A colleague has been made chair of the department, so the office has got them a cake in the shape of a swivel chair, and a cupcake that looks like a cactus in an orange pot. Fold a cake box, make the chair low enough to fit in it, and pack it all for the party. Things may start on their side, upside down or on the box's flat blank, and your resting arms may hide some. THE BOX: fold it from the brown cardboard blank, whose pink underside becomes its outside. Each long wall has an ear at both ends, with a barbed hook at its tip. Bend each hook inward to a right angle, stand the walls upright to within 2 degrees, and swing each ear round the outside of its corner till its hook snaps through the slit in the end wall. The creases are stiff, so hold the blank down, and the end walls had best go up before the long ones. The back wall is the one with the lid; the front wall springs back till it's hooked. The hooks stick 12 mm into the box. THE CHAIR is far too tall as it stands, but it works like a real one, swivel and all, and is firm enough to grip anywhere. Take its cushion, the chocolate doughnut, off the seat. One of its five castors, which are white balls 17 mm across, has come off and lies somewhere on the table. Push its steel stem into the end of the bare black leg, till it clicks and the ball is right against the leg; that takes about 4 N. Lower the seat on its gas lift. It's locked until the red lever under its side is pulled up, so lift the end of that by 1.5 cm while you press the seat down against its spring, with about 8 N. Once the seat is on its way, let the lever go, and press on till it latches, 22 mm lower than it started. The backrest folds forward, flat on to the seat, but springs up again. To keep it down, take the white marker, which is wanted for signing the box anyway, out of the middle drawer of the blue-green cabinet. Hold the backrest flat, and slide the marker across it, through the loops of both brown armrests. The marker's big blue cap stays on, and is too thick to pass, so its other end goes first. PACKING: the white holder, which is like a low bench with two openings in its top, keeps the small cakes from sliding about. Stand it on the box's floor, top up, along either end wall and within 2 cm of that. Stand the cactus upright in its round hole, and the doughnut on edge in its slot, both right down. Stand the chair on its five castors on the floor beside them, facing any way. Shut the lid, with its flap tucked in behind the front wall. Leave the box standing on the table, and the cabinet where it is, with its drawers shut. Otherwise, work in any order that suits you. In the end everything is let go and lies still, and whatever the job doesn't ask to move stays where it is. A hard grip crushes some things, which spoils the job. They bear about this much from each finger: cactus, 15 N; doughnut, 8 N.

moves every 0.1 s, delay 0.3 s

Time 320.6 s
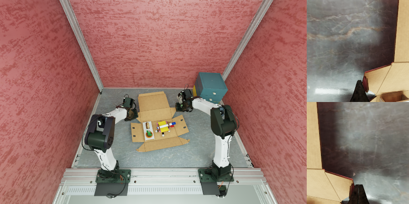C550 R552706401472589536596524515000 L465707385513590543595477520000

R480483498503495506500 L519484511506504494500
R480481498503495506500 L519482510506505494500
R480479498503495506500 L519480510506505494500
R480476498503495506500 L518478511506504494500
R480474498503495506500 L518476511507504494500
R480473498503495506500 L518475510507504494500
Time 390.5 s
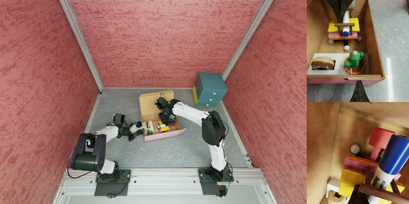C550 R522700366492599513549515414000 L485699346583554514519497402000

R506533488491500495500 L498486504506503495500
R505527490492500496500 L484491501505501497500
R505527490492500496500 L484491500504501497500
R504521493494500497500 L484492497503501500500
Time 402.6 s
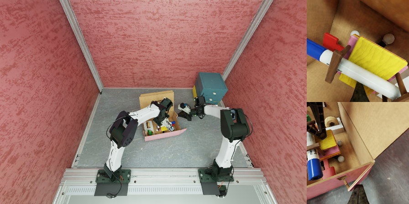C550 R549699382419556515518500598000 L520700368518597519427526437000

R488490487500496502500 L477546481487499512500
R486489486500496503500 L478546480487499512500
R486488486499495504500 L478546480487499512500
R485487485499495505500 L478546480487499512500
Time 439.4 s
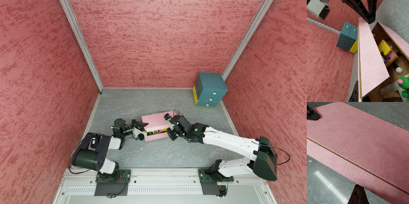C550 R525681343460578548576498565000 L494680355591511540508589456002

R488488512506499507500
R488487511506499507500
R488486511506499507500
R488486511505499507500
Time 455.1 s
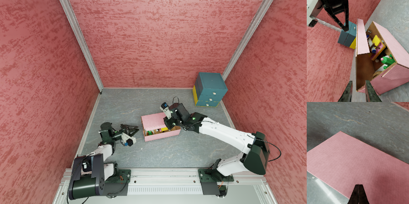C550 R519669356455573551575499566000 L478679346590512542509589455022

L499496502
L499496503
L499497503
R500509499 L499497502
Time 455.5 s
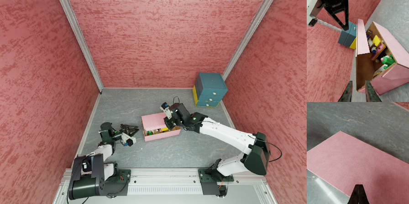C550 R520669355455573551575499566000 L478679346590512542509589456022

R500517498 L499497502
R500522497499500499500 L499497502
R498521497 L500497502
R496516498500500501500 L500497502
R497516497500500500500 L500497502
R500520494498500498500 L500497502
R503524491496500497500 L500497502
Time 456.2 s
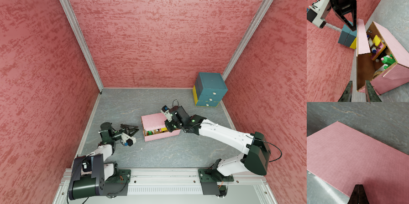C550 R521675354457576550575499566000 L478679346590512542509589456022

R504529489496500496500 L499497502
R505533487495500495500 L499497502
R506536486495500495500 L500497502
R506537487495500495500 L500498502
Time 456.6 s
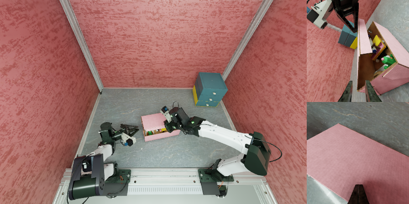C550 R520676354455573551575499567000 L478679346590512542509589456022

R505531489495500495500 L500498502
R505530490495501495500 L499498502
R505529490495501495500 L499498502
R505532490495500495500 L500498502
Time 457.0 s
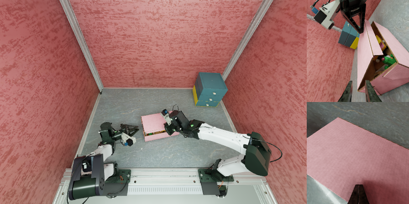C550 R521681352455573551574499567000 L478679346590512542509589456022

R505529490495500495500 L500498502
R505530491495500494500 L500498502
R505530491495500494500 L499498502
R505532491495500494500 L499498502
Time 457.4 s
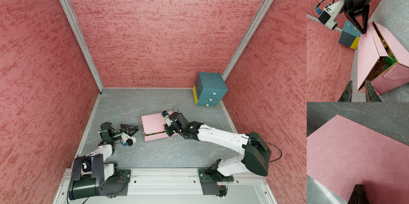C550 R521683352455573551575500567000 L478679346590512543509589456022

R506534491494500494500
R506532491494500494500
R505530491494500494500
R506529491494500493500
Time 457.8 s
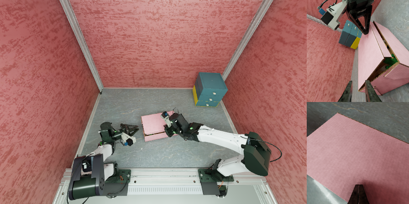C550 R521685352454572552575499567000 L478678347590511543509590457022

R506528491494500493500
R506528491494500493500
R506528491494500493500
R506528491494500493500
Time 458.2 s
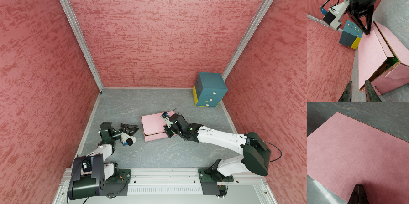C550 R521685351454572552575500567000 L478678347590511543509590457022

R506528491494500493500
R506528491494500493500
R506525492494500494500
R506517493495500495500
R505510494496500497500
R505507496497500497500
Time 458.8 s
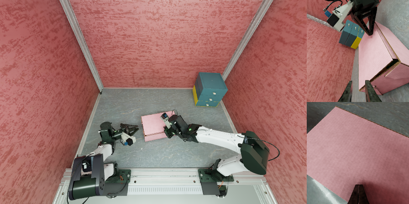C550 R521689351455574551575499567000 L478678347590511543509590457022

R505507496497500497500
R503493497497500497500 L494499500494495499505
R502480499497500497500 L487498500489490498505
R503469500497501497514 L482497500484486498508
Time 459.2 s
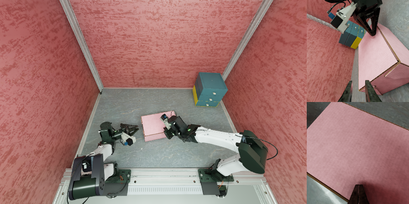C550 R521691350456575550575499567000 L478678347590511543509590456022

R502458504499501500506 L480500501480483497506
R513458506502503503512 L481505501478484497508
R527462506503504504507 L483509501478484496506
R538466505503505504507 L484510501479486497500
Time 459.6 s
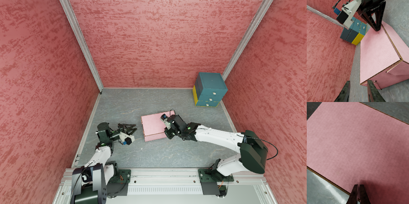C550 R523689349461580546574498567005 L474675347586513549515587452030

R543472504504505504515 L485509500481486497506
R543478502503504503515 L485507501482486498505
R543482501503503502508 L485507500483486498500
R530481503504501502500 L488507500486490499500
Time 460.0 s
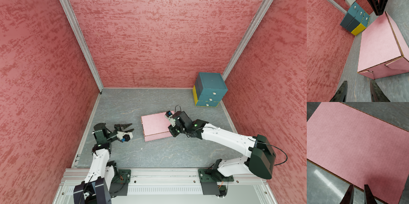C550 R531683349463581546578499563018 L469675347579519558525577441038

R529481503504501503512 L488507500487490499500
R532481502504501503512 L488506500487490499500
R539481502504502503507 L487504500487488499500
R530480502505501502500 L490504501489491499500
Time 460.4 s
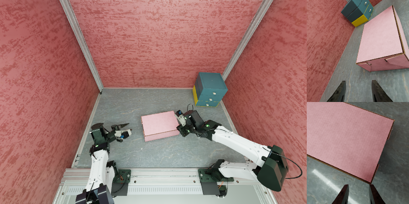C550 R545681348467582547581499559031 L465675347572526564533568434042

R528481501505500502511 L489504500489490499508
R531483501504500502511 L488503500489490499508
R540483501504501502506 L486501500488488500505
R529482501505500502500 L489502500490491500500
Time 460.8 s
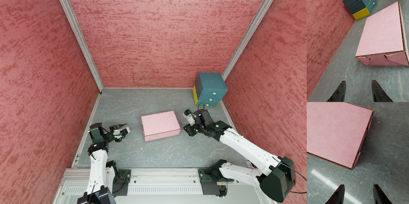C550 R557680348469582548584500554043 L462675347567532567541559430043

R527483499505498501507 L489503500490491500500
R529484498505498501507 L488504500489490500500
R539483499505500501500 L486503500487488500500
R529483500506499501500 L489502500490490500500
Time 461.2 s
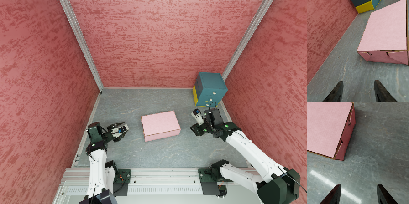C550 R569679347472583548587501550053 L459674347562537569548552429050

R526483499505497500500 L488503500489490500506
R528482500505496500500 L487505499488489499506
R538480501506499500500 L485502500488488499500
R527478504508497500500 L488503500490491500500
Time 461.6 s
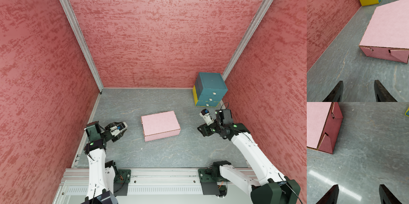C550 R581678346474584548589502545058 L456674347556544570555545429051

R525477504508496499500 L488504499490491500500
R528477504508496499500 L488504499488490500500
R537476504507498499500 L486503499488489500500
R529477505508497498500 L488502499490491500500
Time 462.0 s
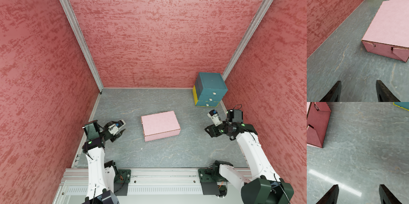C550 R592679344476585547591503541058 L453673347550550571562537430055

R512479505508494498500 L485503498487488500500
R501481505508494498500 L482503498484485499500
R499481506508495499500 L478502499481483499500
R500480507508497499500 L477503498480482499500
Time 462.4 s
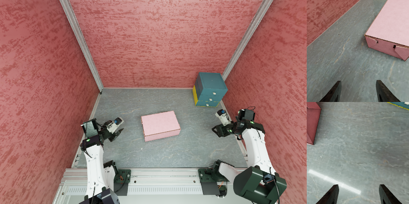C550 R603677344478585547593504537058 L450673346545556570568529433055

R501480508508497499500 L483506496484486499500
R501480509508498498500 L485506495485487499500
R502481509508498498500 L485506495486488499500
R502481508508498498500 L484502496487488500500
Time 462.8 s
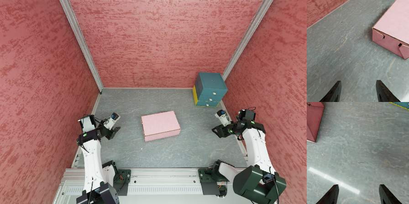C550 R603677343476585546591504541058 L444672347536566566578516440055

R503481508508499498500 L488502497491491501500
R502481508508499498500 L490503496491492501500
R502481508508499498500 L490504496491492501500
R502481508508499498500 L488502498490492501500
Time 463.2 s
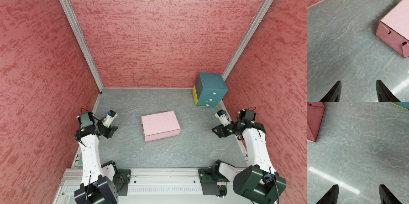C550 R602677343476585546591504541058 L441673347531574560585506448055

R503481508508499498500 L487502498490491501500
R503481508508499498500 L489502498492493501500
R503481508508499498500 L493503497494495501500
R502481508508499498500 L495503497496498502500
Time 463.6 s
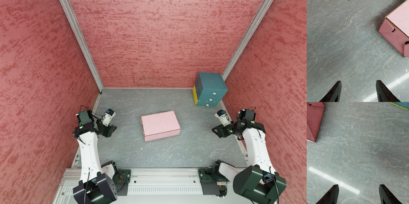C550 R602677343476585546591504541058 L438673346528578556589501454055

R502481508508499498500 L496502498498499502500
R501483507508499499500 L497502499
R501485506507499499500 L497502500
R501486506507499499500 L497501500
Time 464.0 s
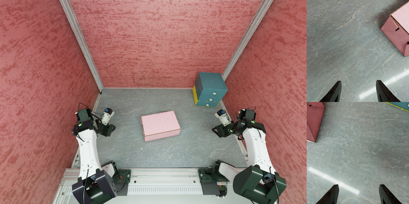C550 R603677343476585547591503541058 L437673345526581553591498458055

R501486506507499499500 L497501500
R502486506507499498500 L497501500
R502486506507499498500 L497501500
R502486506507499498500 L497501500
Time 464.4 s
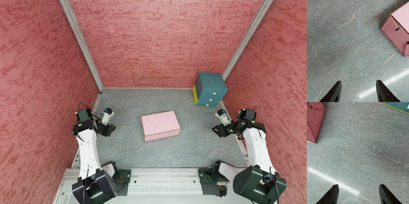C550 R602676344475585547591503542058 L437673345526581552591498458055

R502486506507499498500 L498501500
R502486506507499498500 L498501500
R502487506506499499500
R502491505504500499500
R501496504
R501498502
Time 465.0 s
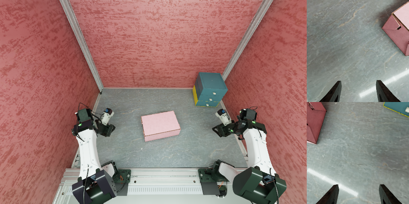C550 R602674344476584549591501542058 L436673345524582552591499459055

R500499502
R501498502
R501499502
R501499502
R500499502
R500499502
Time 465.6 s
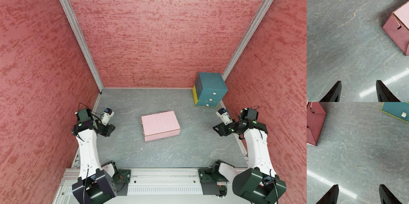C550 R603673345476583551591500542058 L436673345524582552591499459055

R501499502
R501499502
R501499502
R500499502
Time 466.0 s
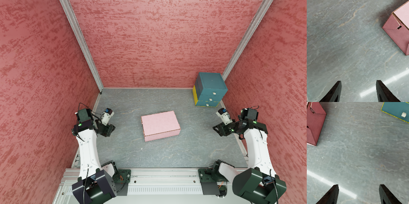C550 R603673345476583551591500542058 L436673345524582552591500458055

R501499502
R501499502
R501499502
R500499502
